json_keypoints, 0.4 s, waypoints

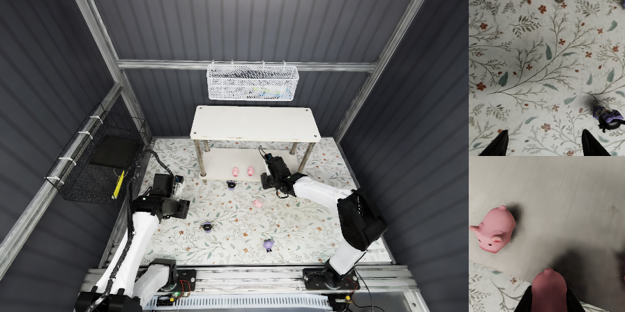R 402 -95 91, 62 18 -76, 26 -96 -2, 27. L 231 278 142, 41 -9 -91, -20 -98 0, 66. Camera -118 70 885, 64 -1 -77, -1 -100 1
{"right": {"points": [327.8, -116.9, 182.6, 396.0, -72.0, 91.5, 408.5, -117.7, 90.6]}, "left": {"points": [181.8, 288.9, 251.3, 221.9, 236.2, 142.3, 239.6, 320.7, 142.1]}}

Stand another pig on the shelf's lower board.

{"right": {"points": [353.6, -94.8, 181.6, 438.8, -74.7, 97.0, 438.2, -115.4, 96.6]}, "left": {"points": [181.9, 288.9, 251.1, 222.1, 236.3, 142.1, 239.7, 320.6, 142.0]}}
